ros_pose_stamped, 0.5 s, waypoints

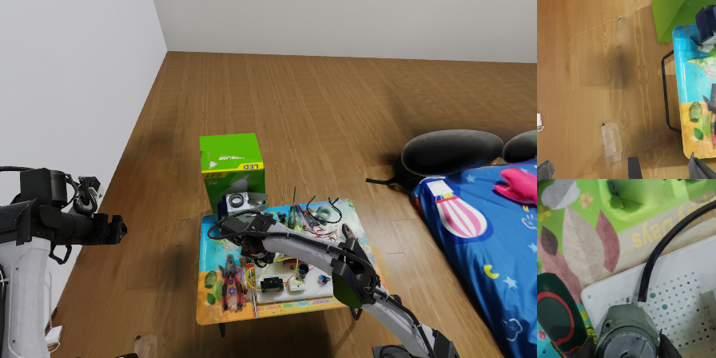R 338 36 46, 35 -8 -93, -32 -95 -4, 42. L 277 409 315, 48 -1 -88, -3 -100 0, 92. Camera -106 27 887, 67 -3 -74, -6 -100 -2
right_pose: {position: {x: 0.3380, y: 0.0365, z: 0.0459}, orientation: {x: 0.969, y: -0.165, z: 0.183, w: 0.010}}
right_gripper: {position: 0.0417}
left_pose: {position: {x: 0.2771, y: 0.4090, z: 0.3153}, orientation: {x: 0.968, y: -0.016, z: 0.249, w: 0.002}}
left_gripper: {position: 0.0918}

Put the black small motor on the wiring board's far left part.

right_pose: {position: {x: 0.3444, y: 0.0290, z: 0.0454}, orientation: {x: 0.967, y: -0.174, z: 0.187, w: 0.013}}
right_gripper: {position: 0.0000}
left_pose: {position: {x: 0.2771, y: 0.4089, z: 0.3154}, orientation: {x: 0.968, y: -0.016, z: 0.249, w: 0.002}}
